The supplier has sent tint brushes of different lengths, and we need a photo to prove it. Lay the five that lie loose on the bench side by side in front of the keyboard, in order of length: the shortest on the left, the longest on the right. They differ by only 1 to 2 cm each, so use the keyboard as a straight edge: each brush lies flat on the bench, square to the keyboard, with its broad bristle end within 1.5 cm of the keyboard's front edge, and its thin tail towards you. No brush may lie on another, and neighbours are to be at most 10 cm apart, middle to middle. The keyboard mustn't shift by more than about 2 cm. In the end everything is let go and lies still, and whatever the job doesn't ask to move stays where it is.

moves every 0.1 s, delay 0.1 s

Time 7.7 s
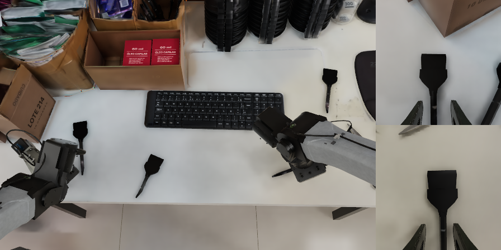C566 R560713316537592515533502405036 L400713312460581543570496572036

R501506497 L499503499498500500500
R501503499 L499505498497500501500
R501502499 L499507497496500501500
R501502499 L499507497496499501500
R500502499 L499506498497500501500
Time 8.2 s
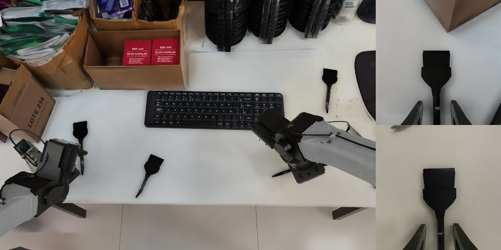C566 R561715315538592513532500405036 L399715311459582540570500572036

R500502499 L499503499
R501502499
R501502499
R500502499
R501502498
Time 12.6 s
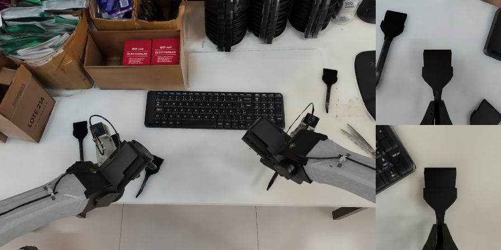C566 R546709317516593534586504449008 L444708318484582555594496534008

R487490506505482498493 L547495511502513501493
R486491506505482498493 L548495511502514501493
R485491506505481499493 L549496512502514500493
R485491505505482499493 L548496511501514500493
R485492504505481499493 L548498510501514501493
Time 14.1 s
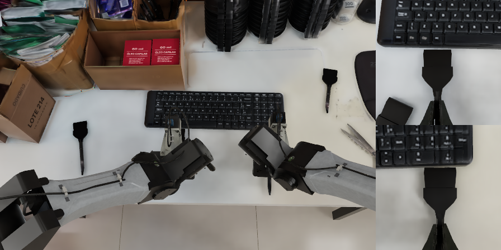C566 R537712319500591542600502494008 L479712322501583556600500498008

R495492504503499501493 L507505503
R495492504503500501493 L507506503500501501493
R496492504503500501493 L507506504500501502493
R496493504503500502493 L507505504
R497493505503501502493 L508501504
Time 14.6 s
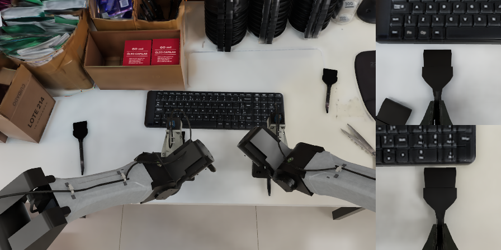C566 R536712318500591542600502496008 L478715322500584554600502497008

R498494504 L507500503
R499497503 L507500504
R499498502 L507500504
R499498502 L507500503
R499498502 L505500502
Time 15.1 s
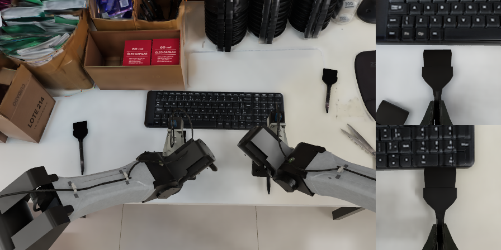C566 R536711319499590544600503495008 L479715322500584554600502497008

R499498502 L503500501
R499498501
R499498501
hold
hold
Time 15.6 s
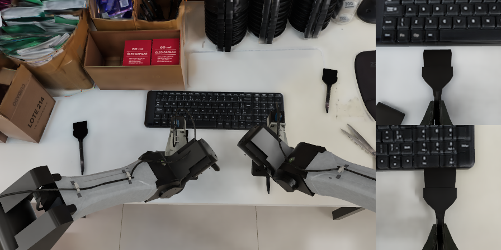C566 R536710319499590544600503495008 L480715323500584555600503496008

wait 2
R501505499499500499493
R502508499498500498493
R502511498497500497493
R502514498497499496493
R504517497496499495493
R505521496495499494493
R505521496495499494493
R505518496496499495493
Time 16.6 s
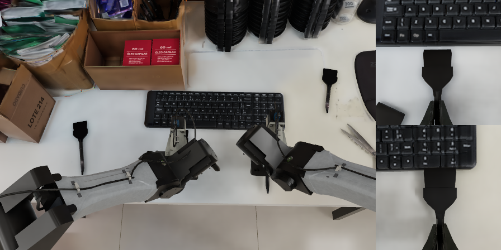C566 R536711320500590544600503495008 L480715323500584555600503496008

R504515496496499496493
R504514496497499496493
R504514497497499496493
R504514496497499496493
R504514496497499496493
R504511497497499497493
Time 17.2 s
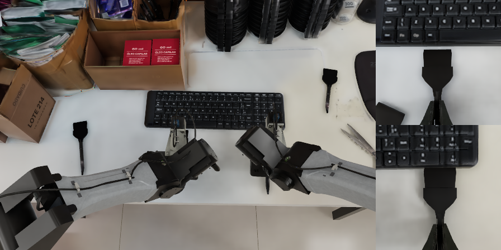C566 R536713319501590543600501495008 L480715323500584555600503496008

R503507498
R502504498
R502503499
R502503499
R502503498
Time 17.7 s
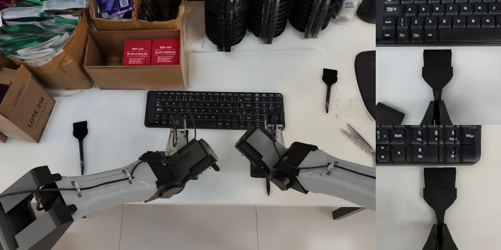C566 R536715319502591542600499496008 L480715323500584555600503496008

R501503498
R501503498
R501503498
R501503498
R501503498
R501503498
R501503498
R500499499500500500493 L500500500500500500529
R499495500501500501493 L500500500500500500529
R500495500501500501529 L501491501502500498519
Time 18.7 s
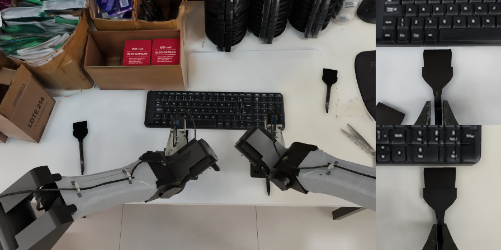C566 R536715319502591542600499496008 L480715323500584555600503496026

R500496500501500501529 L503482502503500495500
R499492501501500502519 L504474503504500493500
R498487502502500503500 L506465504506500491500
R496478503504500506500 L501467500504502492500
R494469504506500508500 L495474495502504495500
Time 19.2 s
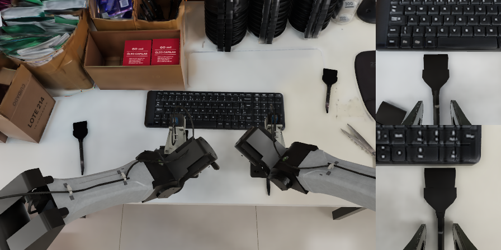C566 R536715319502591542600499496036 L481710324503582557600499496035

R501468511506501507500 L485484488498508498500
R509470517505502506500 L475493481495511500500
R520477526504503503500 L472498477493514501500
R527479532503503502500 L471500478493515501500
R520478527504502503500 L478501483495512500500
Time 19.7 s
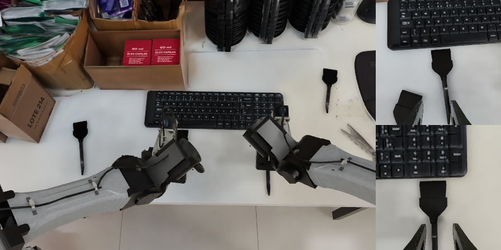C566 R540711323501590543600502494036 L476705319509583555599498486035

R518478528504501503500 L479503482495512500500
R518477531505501503500 L477505481494513500500
R516477532505501503500 L478505482495512500500
R518478534505501503500 L479506483495512500500
R519481536505501502500 L480509482495512500500
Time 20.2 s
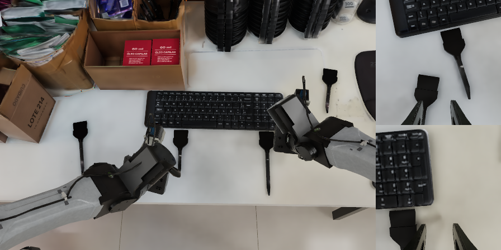C566 R551710333503591542599501489036 L467706313514586548596500472035

R519485534504501502500 L481510483495511500500
R521488535503501501500 L486510486496509499500
R522488536503501501500 L490510490497507499500
R523487537504502501500 L492511491497505499500
R524488537504502501500 L493508493498503498500
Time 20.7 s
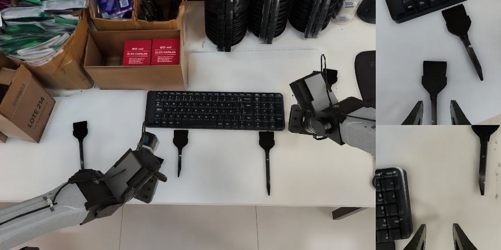C566 R562709344505591541599501485036 L462709309517589543593501462035

R524489538504502501500 L495505495498502498500
R524489538504502501500 L495503496498501498500
R523490536504501501500 L495502496
R520490532504501501500 L495502496
R517490529503500501500 L496502496
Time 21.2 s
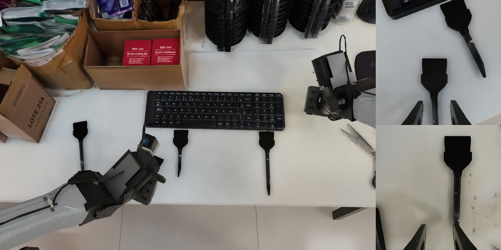C566 R573711355508591541598500480036 L461710308518589542592501460035

R513489525504500501500 L497501497
R510488521504500501500 L499500498
R508490517503500500500
R507490517504501501500
R507491515503501501500
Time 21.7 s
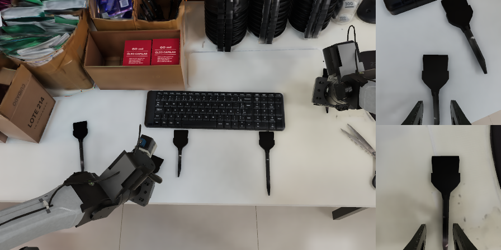C566 R578712362509591540598500479036 L460710307519589541592498460035

R507491514503501501500
R506490516504501501500
R506490515504501501500
R505490514504501501500
R503488513504501501500
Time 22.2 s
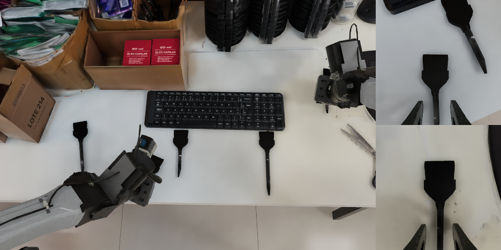C566 R581714363509592539598499478036 L460711307520589541592498460035

R502486512505500501500
R501485511505500501500
R501486510505500501500
R501486510505501501500
R501487509504501501500
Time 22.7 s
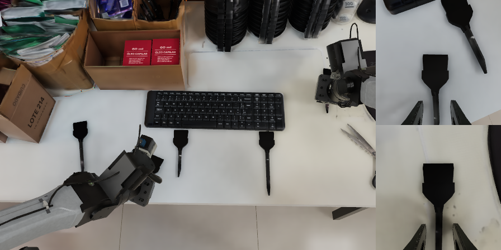C566 R581714364509591540598499479036 L460710307520589541592498460035

R500488507503501501500
R500491504
R500494501
R500496500
R500496500
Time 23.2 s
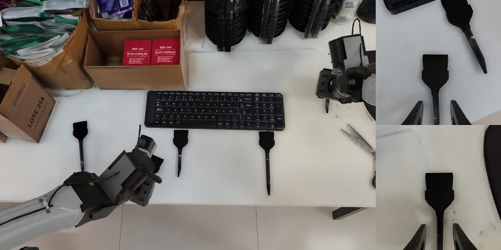C566 R581712367509590542598500478036 L460710307520589541592498460035

R500496500
R500496500
R500496500
R500496500
R500496500
R500497500
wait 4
R500504499 L499504499499500501500
R500506499499500500500 L498508499498500502500
R501509498 L497511498498500503500
R501510498498500500500 L497513497497500504500
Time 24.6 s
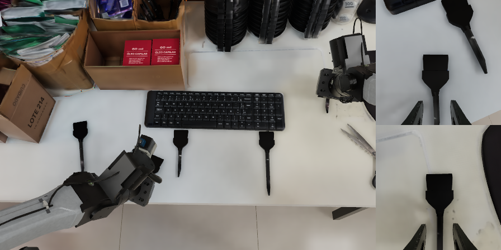C566 R581711367509590543598501478036 L460711307520589541592498460035

R501513497497500499500 L496516496496500505500
R500515497497500499500 L496516496496500505500
R500516496496500499500 L497515496496500504500
R500516496496500499500 L497511497497500503500
R500516497496500499500 L498509497498500502500
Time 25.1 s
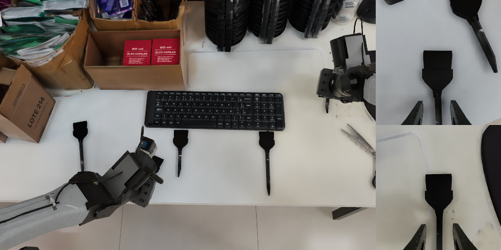C566 R581711367509590543597501478036 L459714307516591539592500460035

R500516497496500499500 L498507497
R500516497497500499500 L498507497498500502500
R500515497497500499500 L499506498
R500512497 L499506498
R500508498 L500505498
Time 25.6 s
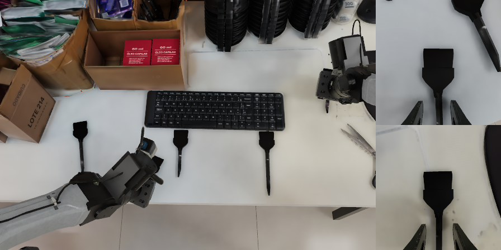C566 R581714366509591541597500478036 L459715306516591538592501460035

R500504499 L500503499
R500502499
hold
hold
R500502499
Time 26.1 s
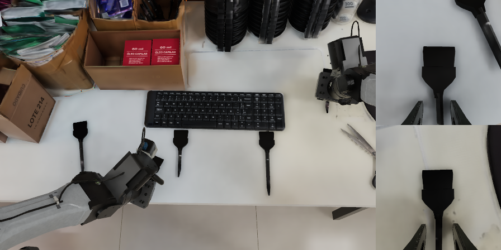C566 R581715366509591540597500478036 L459716306515592537592501460035

R500502498
R500502498
R501502498
R501502498
R501502498
R501502498
R501501499
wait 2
R500501499500500500464 L502497500
R500501499500500500464 L502494501501500499500
R500491500502500500488 L502494502501500498464
R500481503504500501493 L502494502501500498464
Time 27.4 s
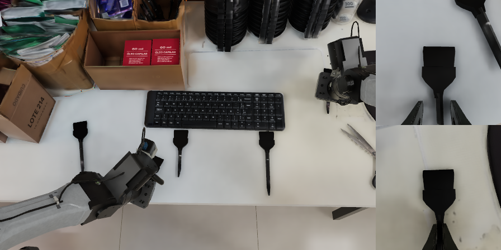C566 R581715366509591540597500478008 L459716306515592537592501460023

R499472504506500501493 L503490502502500497489
R499463506508500502493 L504486503503500496493
R490461501508499502493 L506477505505500494493
R482462495506498502493 L508468506508500491493
R472470486504498501493 L508470509507498492493
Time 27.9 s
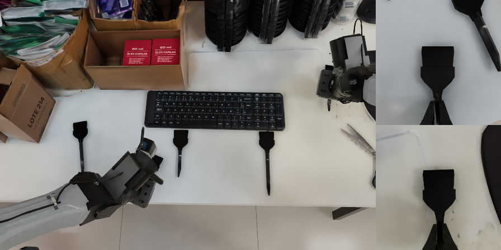C566 R581711366509590543597501477008 L459714306517591539592500460008

R462476481502497501493 L507476510504496495493
R465479482502498501493 L505483510502496497493
R467479483502499502493 L508483517502492497493
R467479482502499502493 L507486521501489498493
R468480483503499502493 L506488522501488498493
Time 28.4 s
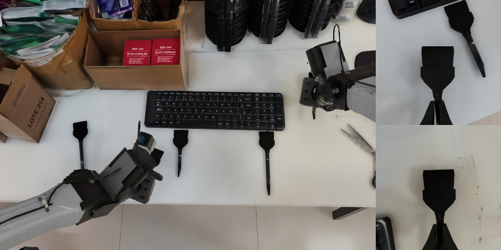C566 R568709359508591540598499482008 L461709309518589542593498464008

R465481482503499502493 L505489525501485498493
R465482480502499502493 L506490527501484498493
R471482484502500502493 L505491525502485497493
R473482487503500502493 L505493526502484497493
R477482490503500503493 L504495526501484498493
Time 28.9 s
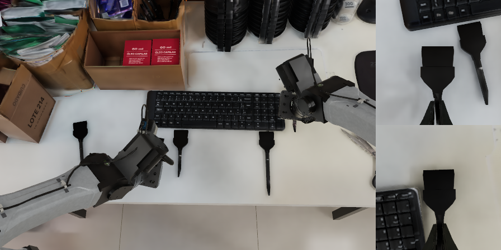C566 R555709351508592538599498485008 L463709316510590542598499479008

R482481494504500503493 L504494522501487498493
R488481498504500503493 L503497518502489498493
R494481501504501502493 L503499516502491498493
R496481502504500502493 L502502513501493499493
R495481503504500502493 L501502510501495499493
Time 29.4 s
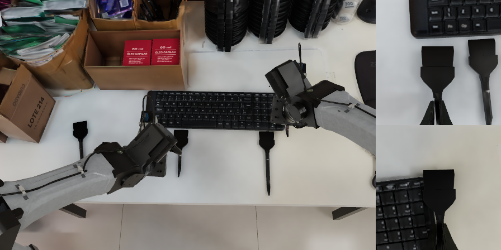C566 R551710348508592537599498485008 L463712321503591541600501492008

R495481503504500502493 L502497509502497498493
R494481503504500502493 L502496509502497498493
R494481504505499503493 L502497508502498499493
R495483505504499503493 L502499508
R497489504503500502493 L502499508501498499493
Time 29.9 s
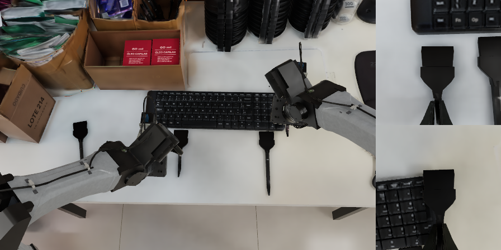C566 R551707348507592539599499484008 L462715321500592539600502494008

R497496503 L502500507501498500493
R498499502 L502499507
R498499502 L502498506
L501498506
L501498505
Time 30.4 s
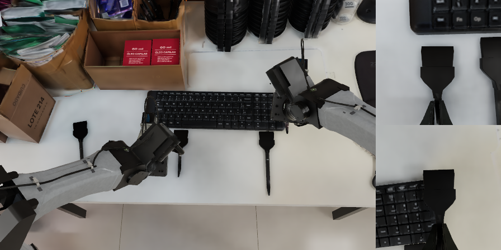C566 R550705348506591541599500485008 L462716321499592539600503494008

L501498505
L501498505
L501498505
L501498504
L501498503
L501498502
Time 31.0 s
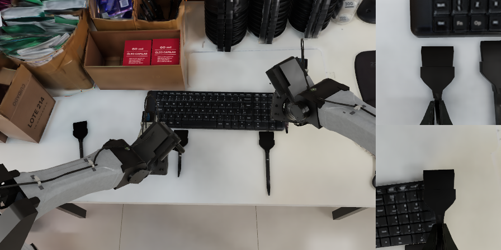C566 R550704348506591541599501484008 L463716322499592540600503495008

L501498501
L501498501
L501498501
L501498501
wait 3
R491500495 L501499500500500500529
R482499489500499500493 L500499500500500500529
R471500483 L501493501501500498519
R468502478499499499493 L502487502503500497500
R474504482 L503484502503500496500
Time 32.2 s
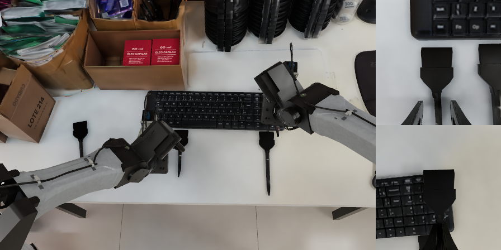C566 R542703345503591542599502487008 L463715323499592540600503496035

R475507482499501499493 L504478503505500495500
R475510481498501498493 L504473504506500494500
R475510480 L504473503506500494500
R473510480499501498493 L495478503505499495500
R472510480499501499493 L486483503504498497500
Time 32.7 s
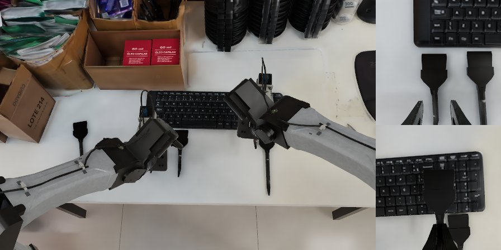C566 R528703338501590543600503491008 L464709324504590544600498496035

R475510482 L481488502503498499500
R474511481499501498493 L470495500503498501500
R473511481 L461500499503498502500
R474512481499501498493 L458501498503498503500
R474513482 L458501499503498503500
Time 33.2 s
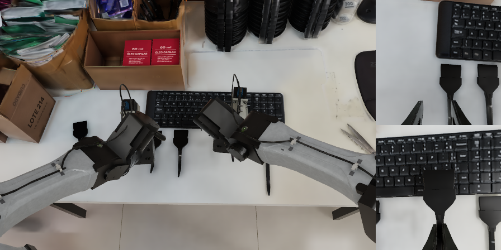C566 R513704330499590543600504493008 L455705327504587549600494503035

R476514482500501497493 L457502499503498503500
R479514484500501497493 L459503498503498504500
R483516486500501497493 L458505497503498504500
R487517490499502497493 L458506497503499504500
R494516494499502497493 L464506496502499504500
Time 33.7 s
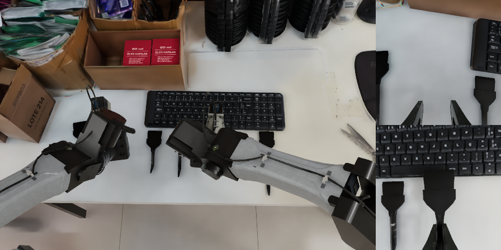C566 R501706323497590543600505495008 L439704331498584555599495511035

R500514496499502497493 L466507495501500504500
R504511498500501496493 L468508495501501503500
R505509500500501496493 L469509494501501503500
R505509500500501496493 L476510493500502502500
R505509500499501497493 L482510493499503501500
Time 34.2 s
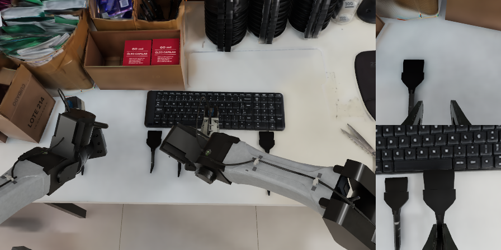C566 R499708321498590543600506494008 L424705333492581559598497517035

R506509500499501496493 L486510493499503501500
R505508499499500497493 L489510492499503501500
R503505500 L492509491499503501500
R503502500 L493508491
R503502500 L495509492
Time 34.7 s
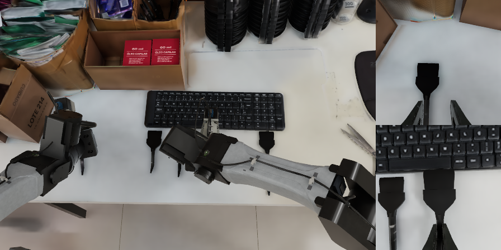C566 R499710321499590543600504493008 L418707334490580559598498519035

R503502500 L496510492499503500500
R502502500 L496512492
R502502500 L497513491498503500500
R502502500 L499512490498503500500
R502502500 L501512489497503500500
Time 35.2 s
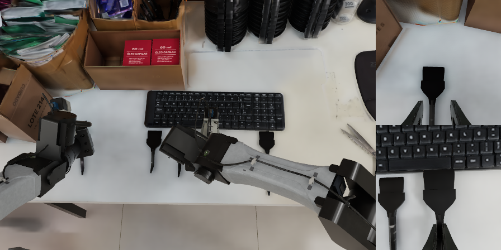C566 R499710321499590543600504493008 L415707335489578561598498520035

R502502500 L501511489496503500500
R502502500 L501510490497503500500
R502502499 L501510490497503500500
R502502499 L501508492497503500500
R502502499 L501503496
